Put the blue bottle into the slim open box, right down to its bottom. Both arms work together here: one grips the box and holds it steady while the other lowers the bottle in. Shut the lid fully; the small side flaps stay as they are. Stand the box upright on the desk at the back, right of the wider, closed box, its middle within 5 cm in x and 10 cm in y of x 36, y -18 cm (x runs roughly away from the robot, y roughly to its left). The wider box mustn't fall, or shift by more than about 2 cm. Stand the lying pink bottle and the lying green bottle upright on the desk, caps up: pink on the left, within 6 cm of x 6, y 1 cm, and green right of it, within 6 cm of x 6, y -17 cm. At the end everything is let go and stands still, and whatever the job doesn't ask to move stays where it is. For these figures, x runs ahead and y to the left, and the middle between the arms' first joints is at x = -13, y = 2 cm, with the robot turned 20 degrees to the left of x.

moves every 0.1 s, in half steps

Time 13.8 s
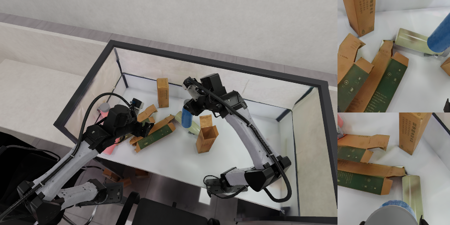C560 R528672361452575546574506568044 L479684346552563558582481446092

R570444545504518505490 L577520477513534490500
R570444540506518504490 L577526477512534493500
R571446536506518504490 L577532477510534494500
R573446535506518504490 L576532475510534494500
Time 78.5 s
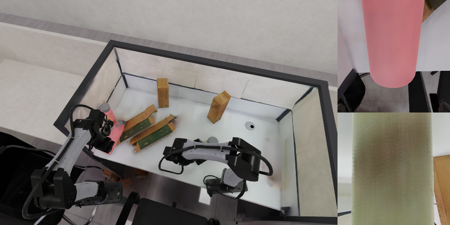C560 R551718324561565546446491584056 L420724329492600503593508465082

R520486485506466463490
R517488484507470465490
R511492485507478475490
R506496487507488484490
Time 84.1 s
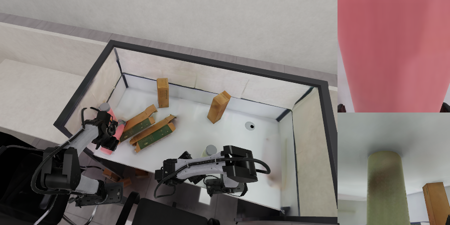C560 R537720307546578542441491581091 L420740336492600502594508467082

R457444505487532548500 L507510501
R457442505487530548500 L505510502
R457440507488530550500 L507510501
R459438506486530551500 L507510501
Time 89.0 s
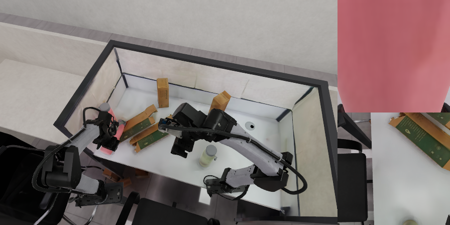C560 R511674316456589511530503595091 L421742336492600501594508466082

R497482503503500507500
R495482504503500507500
R495482504503500507500 L500500500500500500460
R495482504503500507500 L500500500500500500460
R495482504503500507500 L500500500500500500460
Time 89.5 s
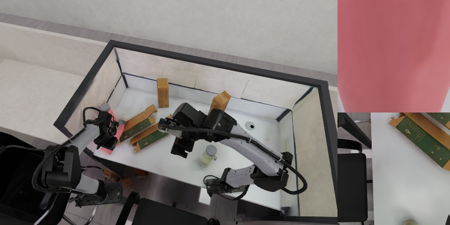C560 R511674316456589511530503595091 L421742336492600501594508466057

R495482504503500507500 L500500500500500500460
R497486503501500508500 L500500500500500500460
R497490503 L500500500500500500460
R500492500 L505494496
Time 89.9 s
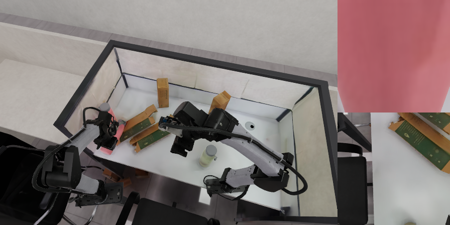C560 R511672316454588512531503595091 L421742336492600501594508466057

R499496498 L508486493
R499496498 L517470484
R500496500 L525452481504500498490
R500496500 L538444502518500497490
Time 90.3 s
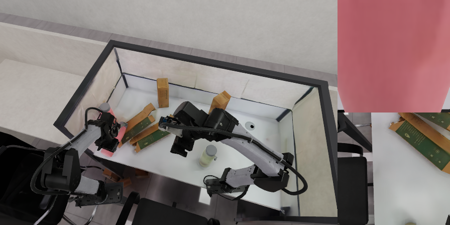C560 R511672316453588512531504595091 L424739332492600498593507464057

R500496500 L545440531532500494490
R500496500 L553442552542498492490
R500496500 L559446567547498489490
L543454554538496493490
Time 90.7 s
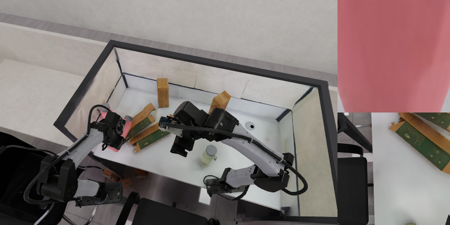C560 R511672316453587512531504595091 L434734338496599517592510463057

L541452548536496494490
L545448553542496492490
L538450547538498493490
L541450537536496494490
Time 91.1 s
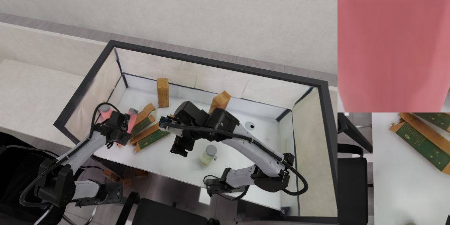C560 R511672316453587512530504595091 L442729346501594534592512464057

L546452538539496495490
L539456532535496495490
L537456526535494495490
L544454528539494495490
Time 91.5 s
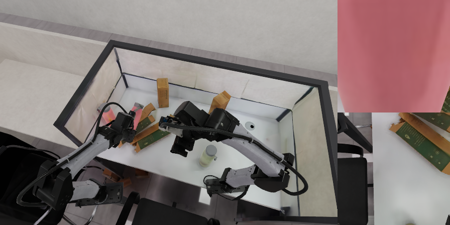C560 R511672316453587512530503595091 L452724352505586551592515464057

L538458524533494495490
L540458518535492495490
L546456522538490493490
L542460518535492495490
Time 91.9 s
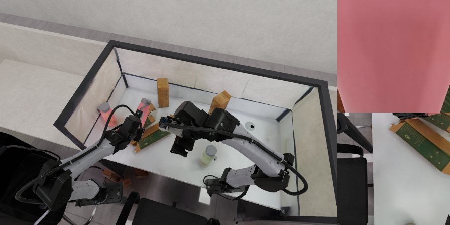C560 R511672316453587512530503595092 L464718355511573567593517466057

L540466514535488495490
L548474511535488496490
L544480508532488498490
L544488502529486497490
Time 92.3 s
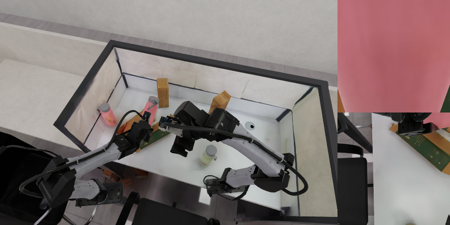C560 R511672316453587512530503595091 L474715356514561578593518469057

L548492500533484495490
L549492498533486495490
L546502490531484496490
L544506486533482495490
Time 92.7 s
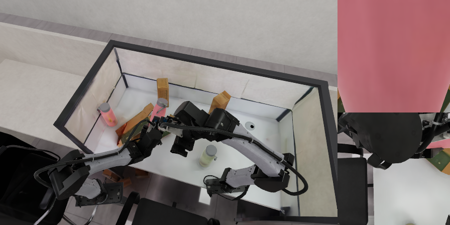C560 R511672316453587512530503595091 L488715355516546587595517473057

L546508481532482494490
L541514475530482494490
L538514472530482494490
L536514470528482495490
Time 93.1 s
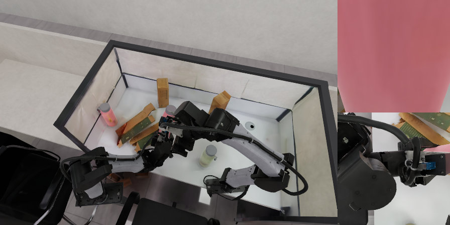C560 R511672316453587512530503595091 L500719349517531594596514477057

L533516465526482494490
L536510462527482491490
L537502463526484489490
L540496460525484488490
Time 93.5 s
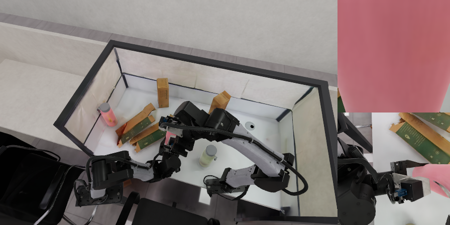C560 R511672316453587512530503595092 L509724341517518597598510481057

L543494457524484486490
L541494457521486489490
L533502459517486493490
L526504463514486497490
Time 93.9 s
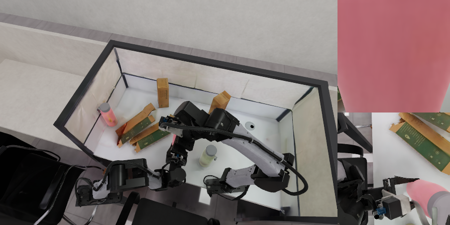C560 R511672316453587512530503595092 L517726333516507599599503484057

L521502468511488495490
L516500476508490499490
L509506485507490501490
L506508493504492500490
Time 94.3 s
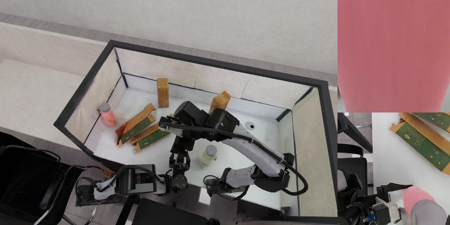C560 R511672316453587512530503595092 L519728328514502599599499486057

L505514496504492505490
L506510498503494503490
L507508497
L506502500
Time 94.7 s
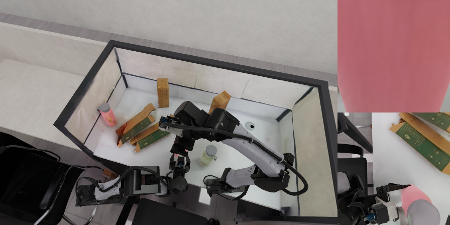C560 R511672316453587512530503595092 L519732327512501599599501488057

L507502501
L507502501
L507504501
L507500501
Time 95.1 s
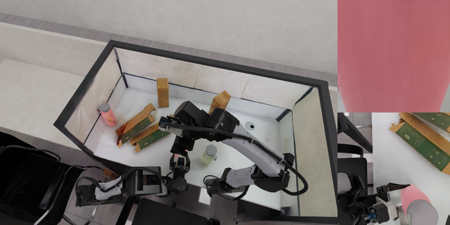C560 R511672316453587512530503595092 L519734327512501599599502488057

L507494501
L507492501
L507492501
L507492501
L507492501
L507492501
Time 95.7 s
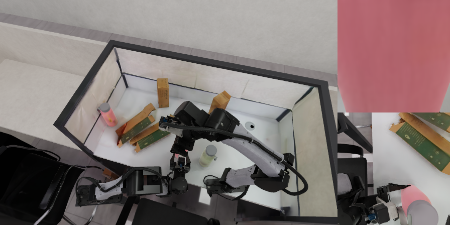C560 R511672316453587512530503595092 L520733327512501599599501488057

L504494500
hold
hold
hold
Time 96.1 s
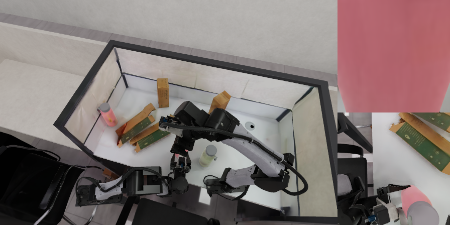C560 R511672316453587512530503595092 L520733327511500599599501489057

L502502499
L502506499
L502512499
L500516500
L500512500
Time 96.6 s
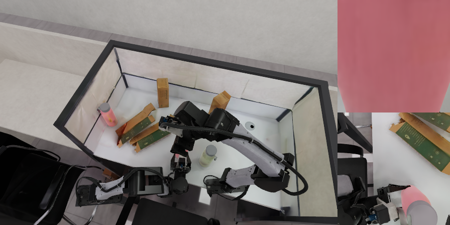C560 R511672316453587512530503595092 L520735327511500599599501489057

L502512499
L502512499499500498490
L502512499
L502514499
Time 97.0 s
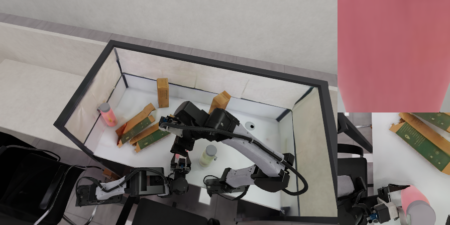C560 R511672316453587512530503595092 L520737327511500599599502489057

L502514499
L499512498
L499510498
L499512498
